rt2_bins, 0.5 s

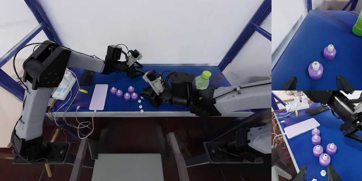R 222 -30 136, 48 78 -40, 85 -53 0, 32. L 422 -31 83, 13 -93 -34, -99 -14 1, 59. Camera -83 4 550, 60 0 -80, 0 -100 -1

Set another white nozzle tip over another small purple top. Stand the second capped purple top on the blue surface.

0 128 128 128 128 128 128 165 128 128 129 128 127 128 90
